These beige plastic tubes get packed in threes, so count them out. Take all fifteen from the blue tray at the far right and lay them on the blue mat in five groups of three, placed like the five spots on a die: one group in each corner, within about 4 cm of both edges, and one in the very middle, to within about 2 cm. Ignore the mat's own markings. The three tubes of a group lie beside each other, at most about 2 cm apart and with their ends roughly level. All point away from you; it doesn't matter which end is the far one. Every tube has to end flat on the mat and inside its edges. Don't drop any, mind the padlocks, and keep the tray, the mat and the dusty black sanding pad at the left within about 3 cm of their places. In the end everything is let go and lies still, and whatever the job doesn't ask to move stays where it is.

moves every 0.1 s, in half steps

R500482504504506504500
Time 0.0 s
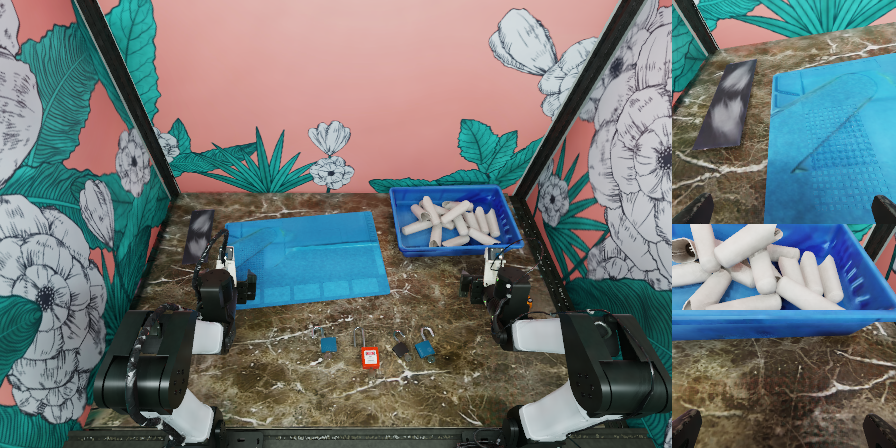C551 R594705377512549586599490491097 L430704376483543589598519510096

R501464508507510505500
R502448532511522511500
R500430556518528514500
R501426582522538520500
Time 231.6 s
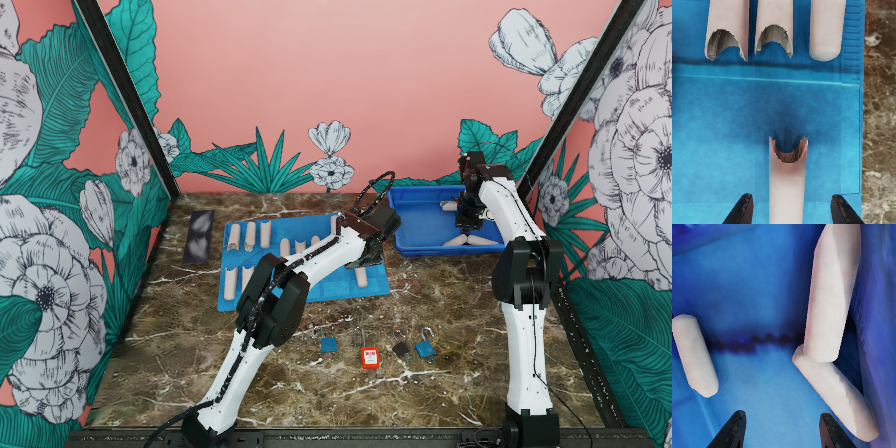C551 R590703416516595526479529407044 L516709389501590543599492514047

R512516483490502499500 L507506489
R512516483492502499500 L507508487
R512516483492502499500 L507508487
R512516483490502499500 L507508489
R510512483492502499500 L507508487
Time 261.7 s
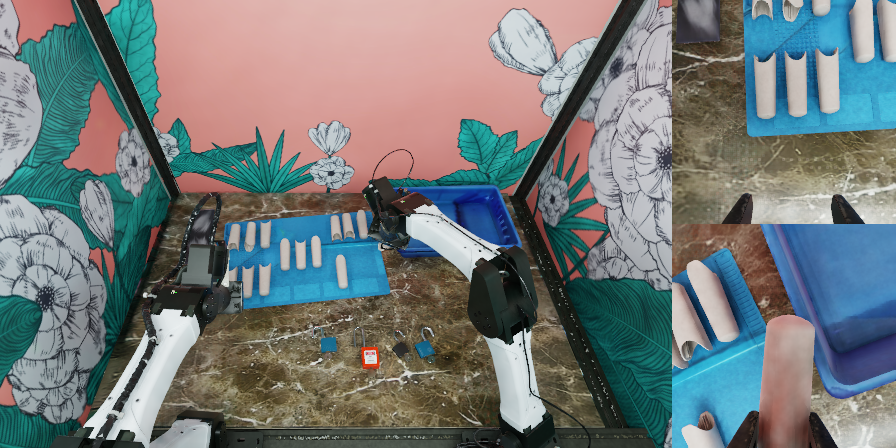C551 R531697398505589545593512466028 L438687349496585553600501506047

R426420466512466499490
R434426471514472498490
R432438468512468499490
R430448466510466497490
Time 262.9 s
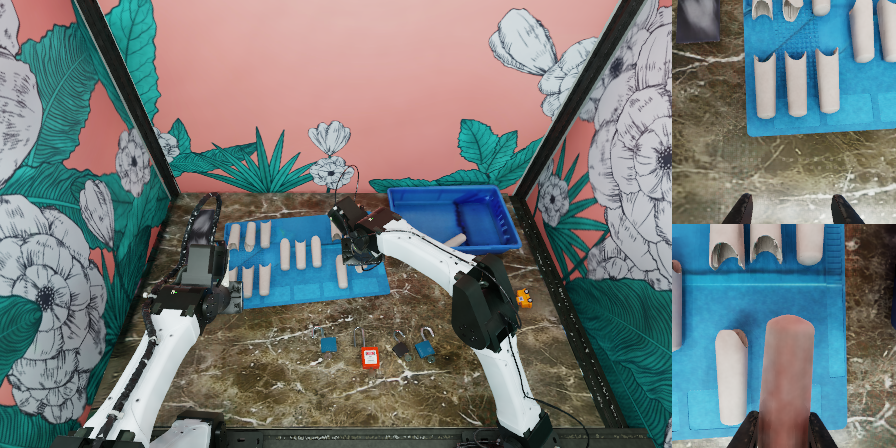C551 R515702385502592539600495506028 L438687349496585553600501506047

R486506502502494500490
R486496504
R486494502504498504490
R486498502
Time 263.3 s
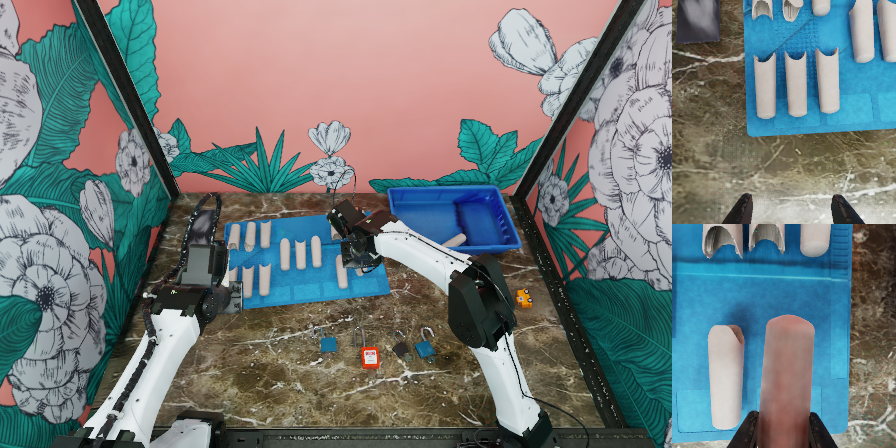C551 R515704384503593538599493509028 L438687349496585553600501506047

R486504502502500504490
R488508501
R486502502
R486494504505500506490
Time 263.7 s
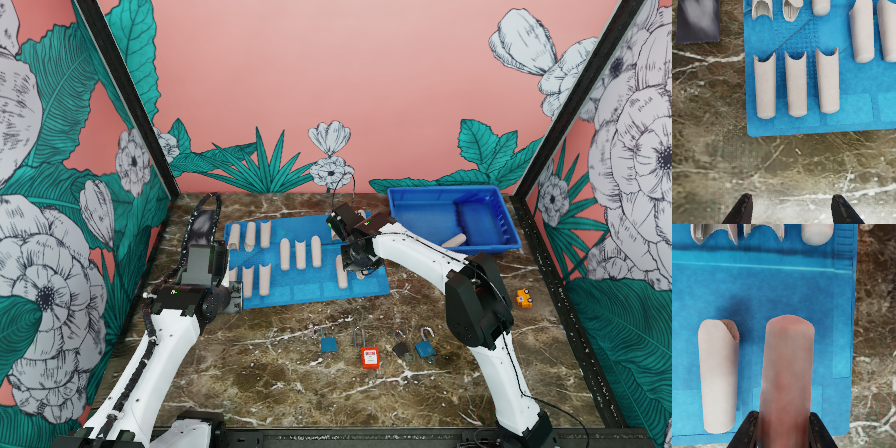C551 R515707384505593536599492509028 L438687349496585553600501506047

R483486506507500507490
R483486506507500507490
R483484506507502507490
R485484508507502507490
R483484508507502507490
R483482508507502507490
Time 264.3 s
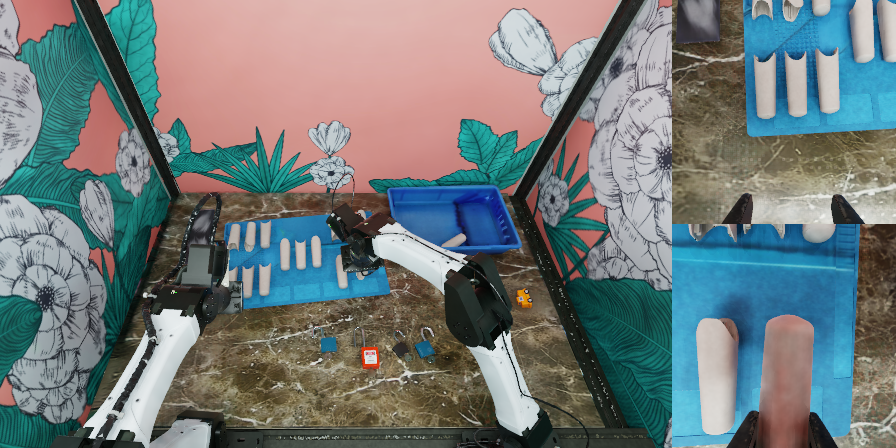C551 R515707383505594535599491509028 L438687349496585553600501506047

R483482508507502507490
R483480508509502507490
R483478508509502507490
R483476508509502509490
R483476508509502507490
R483476508509502507490
R483476508509502509490
R483476508509502509490
R483476508509502507490
R483476508509502507490
R483476508509502509490
R483476508509502509490
R483476508509502507490
R483476508509502507490
R483476508509502509490
R483476508509502509490
R483476508509502507490
R479488508507500507490
R475500509507498505490
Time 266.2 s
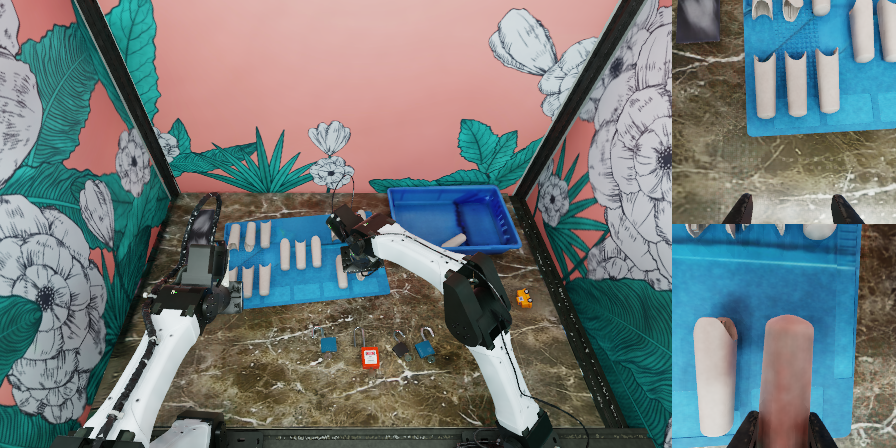C551 R515708383506594534599491510028 L438687349496585553600501506047

R473520507504496504490
R470536505502494502490
R473532507502496502490
R477522507
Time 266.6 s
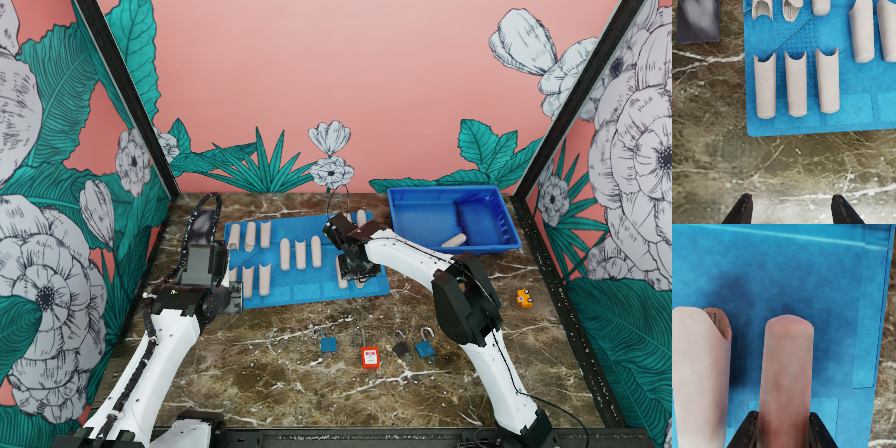C551 R515717382509595531598487512028 L438687349496585553600501506047

R479508508505500506490
R479502508507500505490
R481510508505500506490
R481516506504500504490
R483516506
R483516506
R483516506504502504514
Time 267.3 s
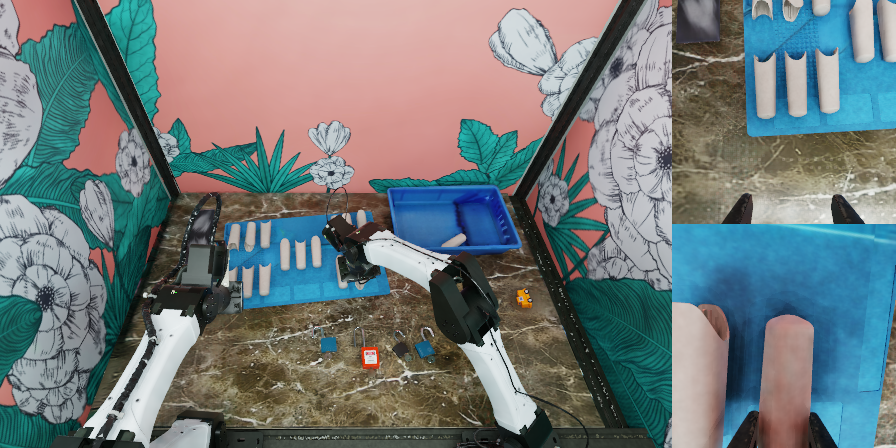C551 R515718382509595530598487513028 L438687349496585553600501506047

R483516506504502504508
R483516506504502504505
R483498508507502505500
R483494508507502505500
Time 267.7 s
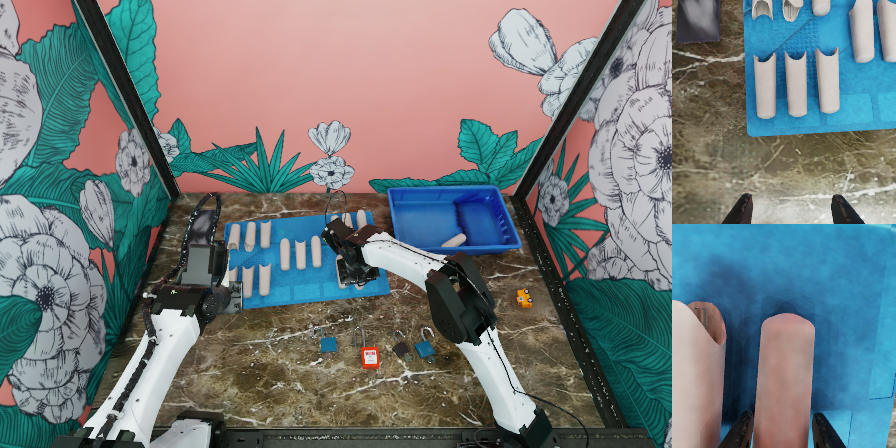C551 R515721382510595529598486514035 L438687349496585553600501506047

R483494508507502505500
R483494508507502505500
R481464514511502511500
R478432519516502514500
R478390523520506518500
R481348526522510520500
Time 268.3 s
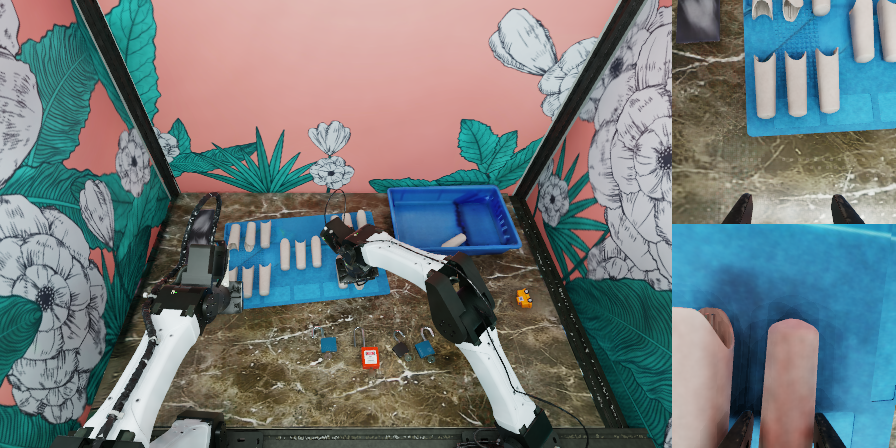C551 R513719383508595531598487513035 L438687349496585553600501506047

R483354524520510520505
R511340529518522518505
R542342529514536513500
R570366534511542511500
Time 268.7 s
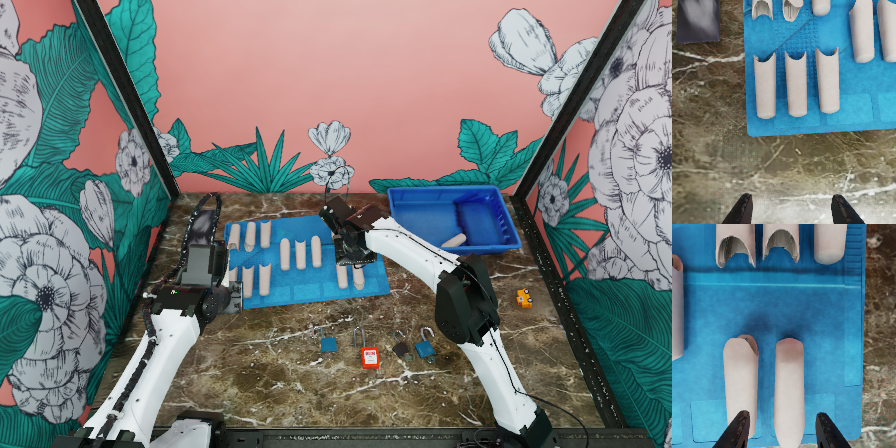C551 R511701388504593537600494504039 L438687349496585553600501506047

R595400537509542507500
R614446527502540502500
R610454528504538502507
R602450527508536503507
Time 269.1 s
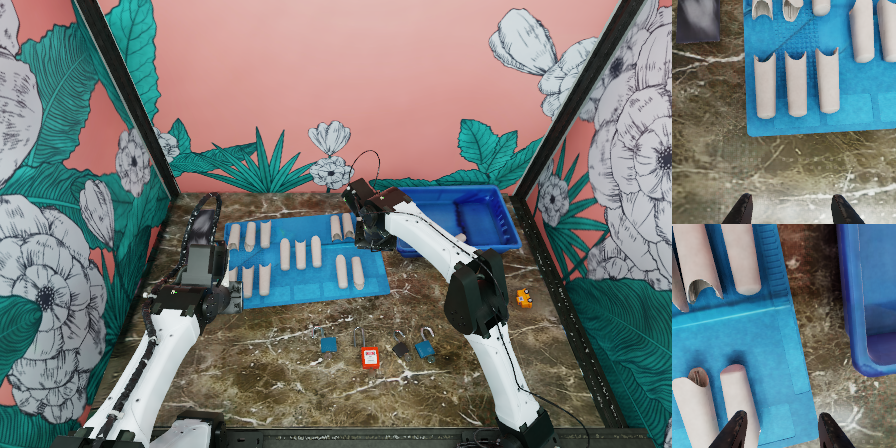C551 R526699394511594534599494485044 L438687349496585553600501506047

R596442529511536505500
R567436521513526507500
R569436522515526506500
R573438524515528506500
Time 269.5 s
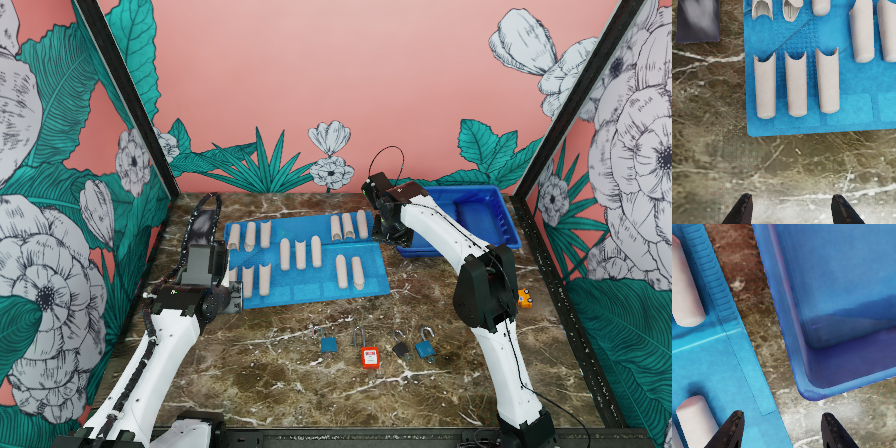C551 R538700398515594531596494473046 L438687349496585553600501506047

R586442528517532506500
R567442525517526506500
R574444528517528504500
R574444530519528506500
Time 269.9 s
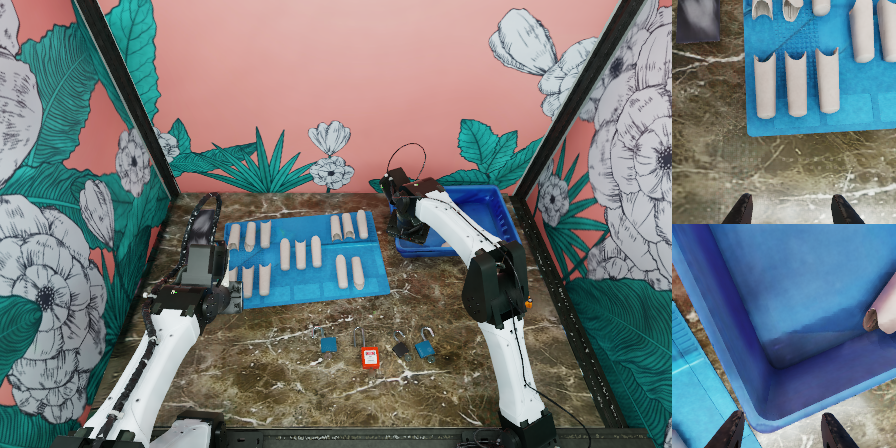C551 R548700401518594529592495461046 L438687349496585553600501506047

R584448535519532506500
R563448527517524504500
R570450530517526504500
R572454532517528504500
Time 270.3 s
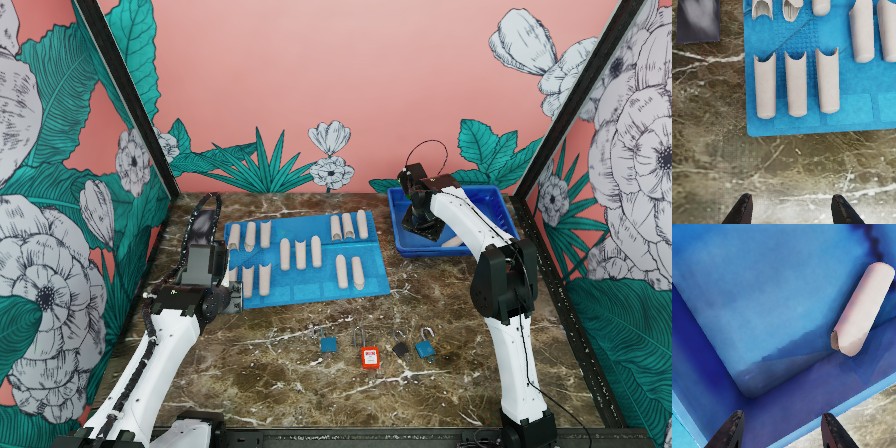C551 R559700405520594528586496450046 L438687349496585553600501506047

R583458537519532504500
R562460531516526502500
R570470532514528502500
R573478536514528500500
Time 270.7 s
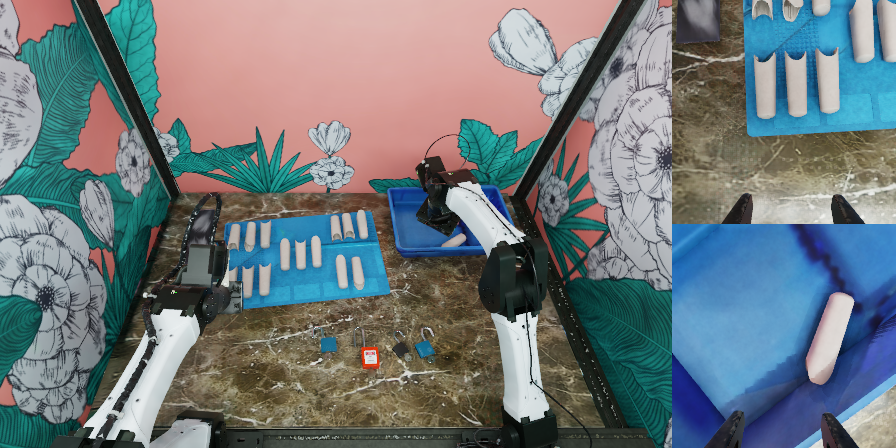C551 R569698409522593530580501439046 L438687349496585553600501506047

R583490537510532501500
R565492525508526499500
R571496524506528499500
R571494520506528499500
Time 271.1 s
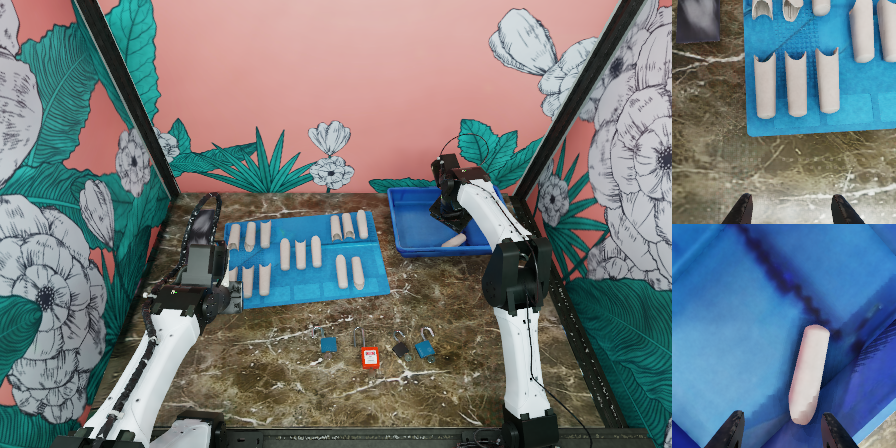C551 R579700413525593528571502430046 L438687349496585553600501506047

R573494526506528501500
R558492517506522499500
R551500508502520498500
R537506504500516498500
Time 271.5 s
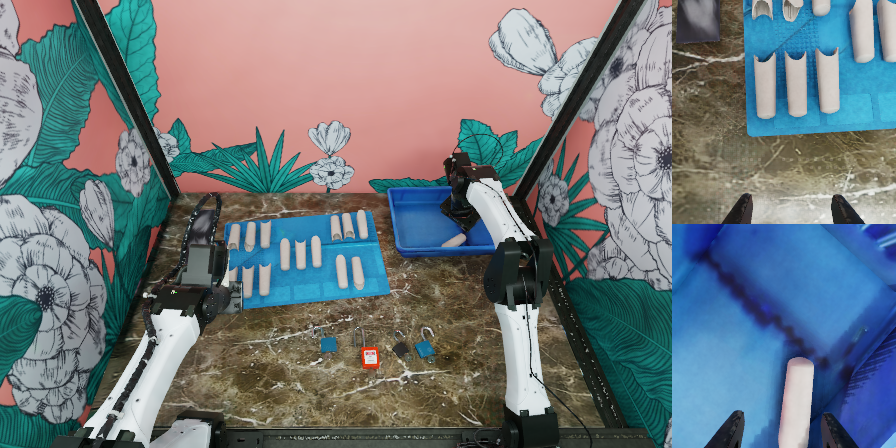C551 R588703416527593526564503423046 L438687349496585553600501506047

R531506505500514498500
R527506503500512498500
R526502501500510498500
R524496501502510498500
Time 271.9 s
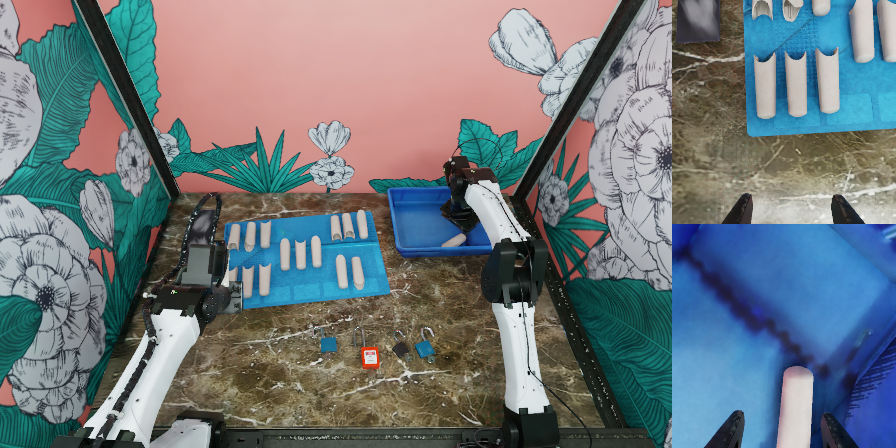C551 R589708417527594523562501422046 L438687349496585553600501506047

R520494502502508498500
R516496500500506498500
R512498501500506498500
R512496501500506498500
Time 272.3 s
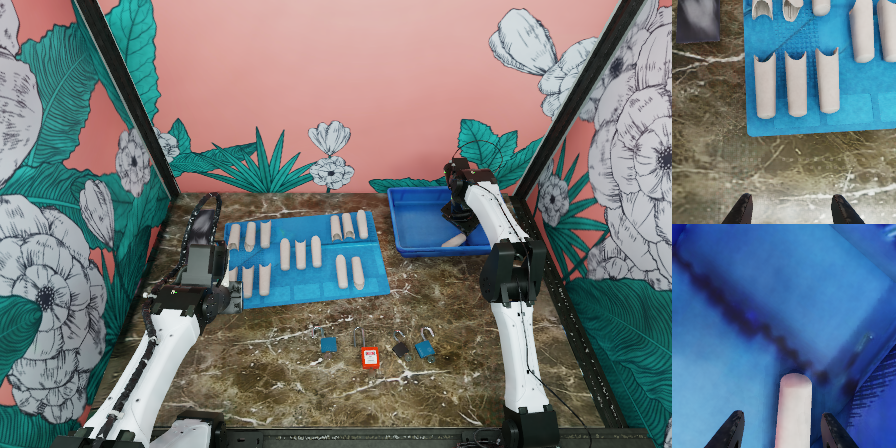C551 R590710417527594521561500421046 L438687349496585553600501506047

R512490499502506498500
R512484499504506498500
R512482499504506498500
R512480499504506498500
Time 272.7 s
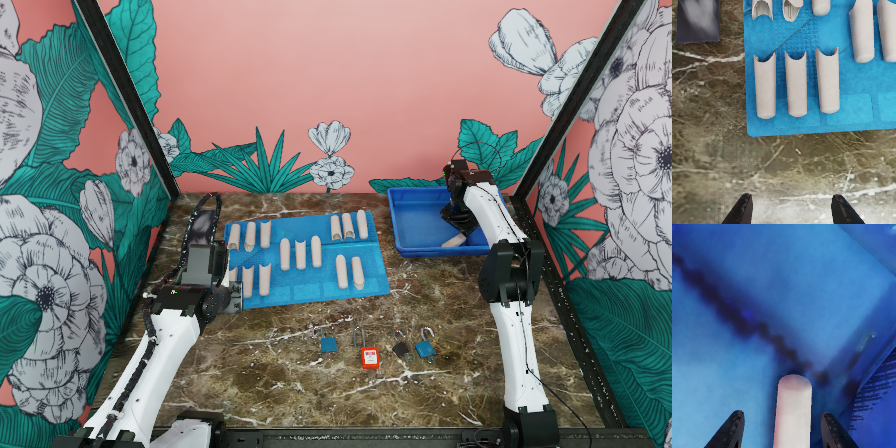C551 R590711417528594520561499421046 L438687349496585553600501506047

R512478501504506498500
R512478501504504498500
R512478501504504498500
R512480501504504498500
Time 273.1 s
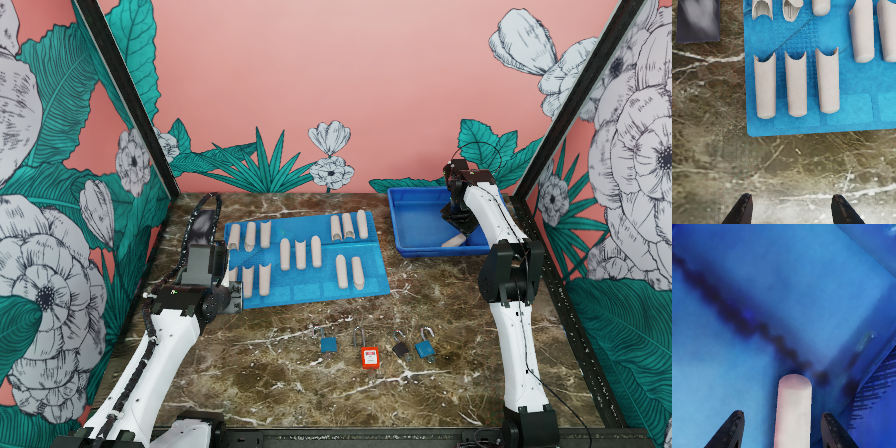C551 R590711417528594520561499421046 L438687349496585553600501506047

R512480501504506498500
R512482501504506498500
R512482501504504498500
R512482501504504498500
R512482501504504498500
R512482501504504498500
R512482501504504498500
R512482501504506498500
R512482501504504498500
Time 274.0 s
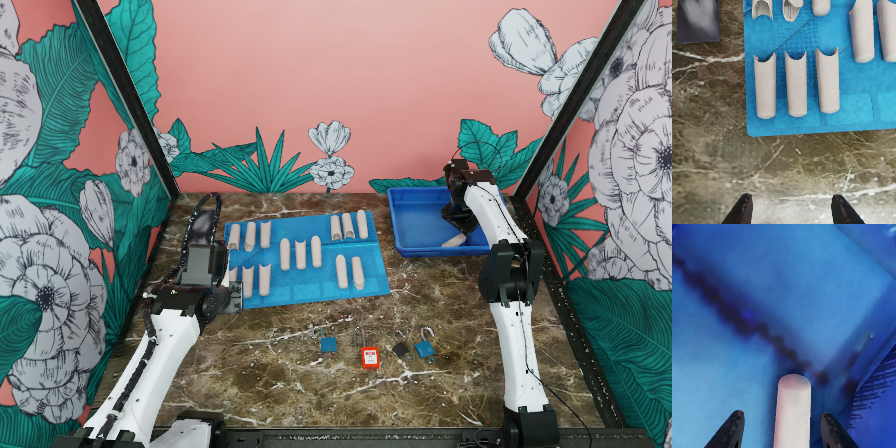C551 R590711417528594520561499421046 L438687349496585553600501506047

R512484501504504498500
R510484501
R508482501
R508484501
R508484501
R508484501
R508484501
R508484501
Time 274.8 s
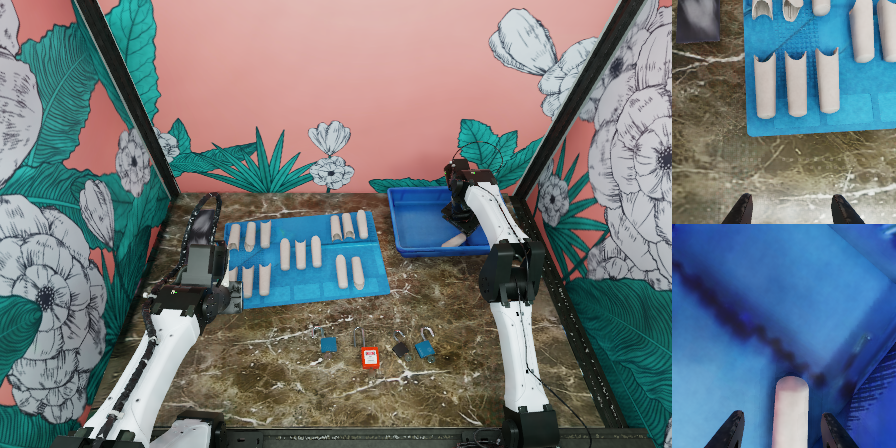C551 R590711417528594520561499420046 L438687349496585553600501506047

R506484501
R506484501
R504484502
R506496497500504498500
R505508493498504498500
R505524487492504499500
R504538485490504499500
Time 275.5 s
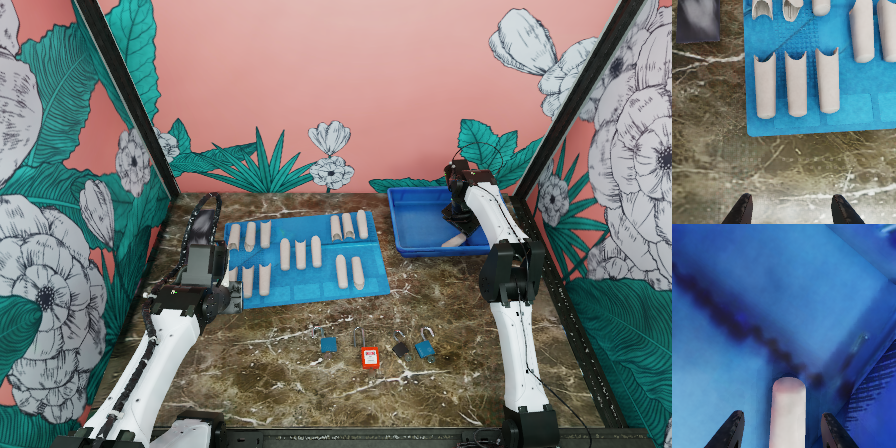C551 R591711416529594519560498420046 L438687349496585553600501506047

R504538485490504499500
R502542486488502497500
R503542488490502497500
R503534490492502499500
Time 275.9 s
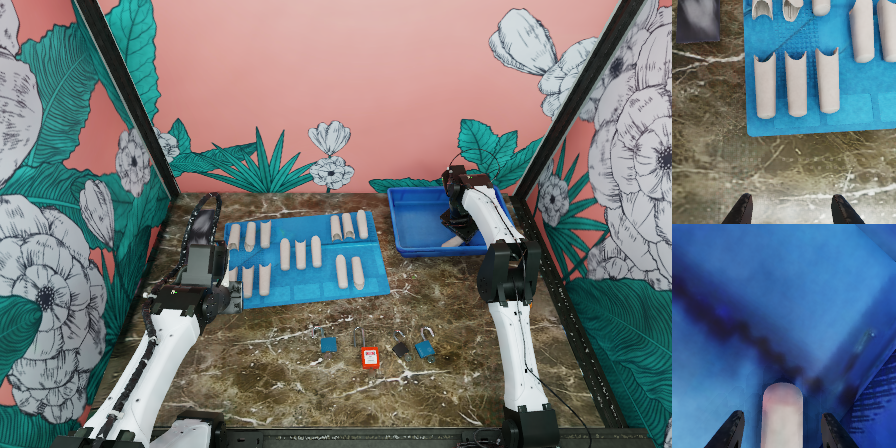C551 R591717415529595514559494420046 L438687349496585553600501506047

R501524492494502499500
R501522494
R501524494494502499500
R501528492494500499500
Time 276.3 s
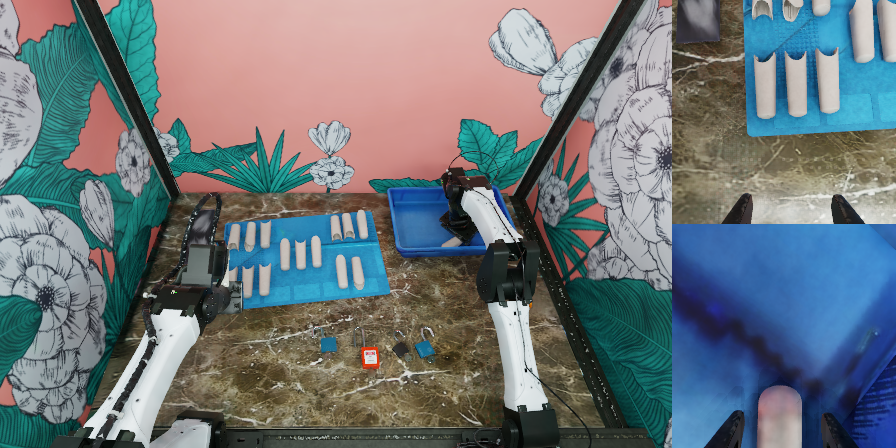C551 R591719414529595513559493420046 L438687349496585553600501506047

R501530492492500499500
R499522492494500499500
R500516496
R499512494
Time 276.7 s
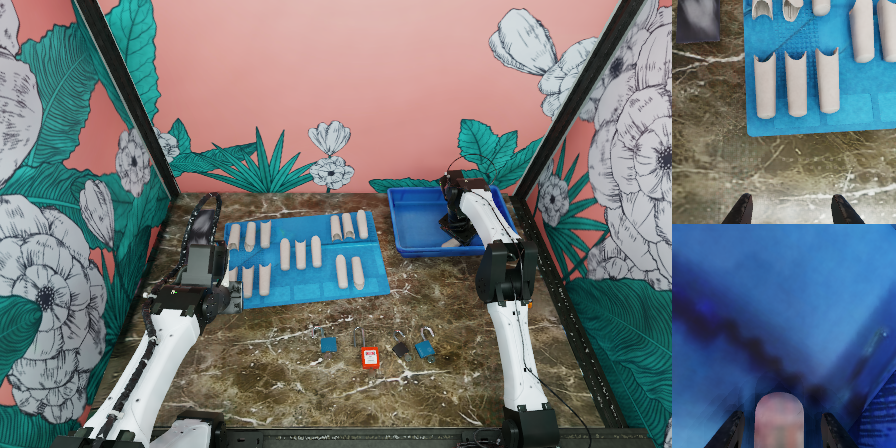C551 R591721414529595511559491420046 L438687349496585553600501506047

R499512494496500498463
R499512494496500498463
R499512494496500498480
R501512494496500498484
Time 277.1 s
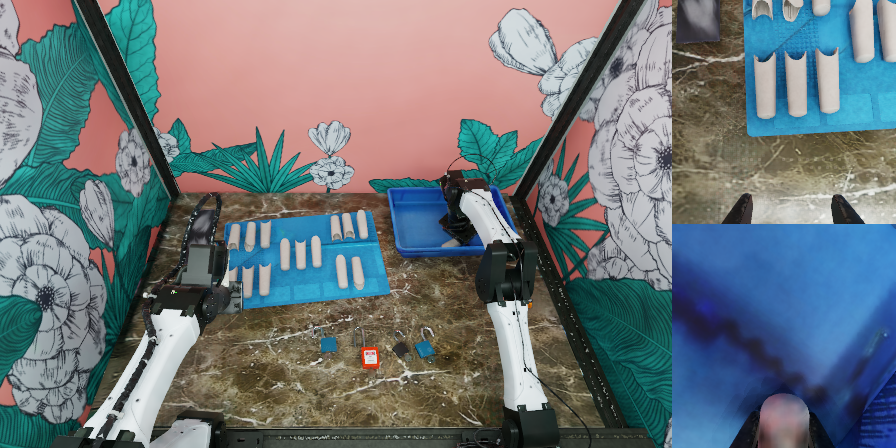C551 R591721414529595511559491420026 L438687349496585553600501506047

R501512494496502498484
R499512494496500498484
R499512494
R499512494
R501512494
R501512494
R501512494
R499512494
R499512494
R501512494
R501512494
R501512494
R501512494
R501512494
R501512494
R501510494
R501510494
R502510496
R502510496
R502510496
R502510496
R502510496
R502510496
R502510496
R502510496
R502510496
R502510496
R502476502506502499490
R501442506514502500490
